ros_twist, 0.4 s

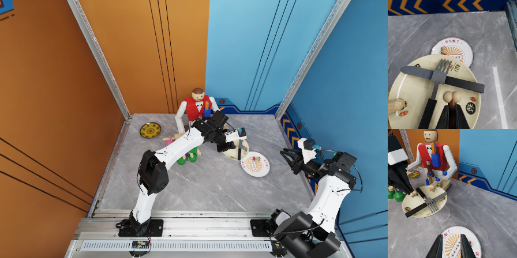R 250 -336 285, 80 55 -25, 57 -82 -1, 21. L 316 -132 226, 4 -71 -70, -100 0 -6, 9. Camera -123 55 885, 64 1 -77, 0 -100 -1

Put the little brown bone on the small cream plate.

right_twist: {linear: {x: 0.000, y: 0.000, z: 0.000}, angular: {x: 0.00, y: 0.00, z: 0.00}}
right_gripper: {position: 0.021}
left_twist: {linear: {x: 0.000, y: -0.001, z: -0.029}, angular: {x: 0.02, y: 0.01, z: 0.00}}
left_gripper: {position: 0.000}
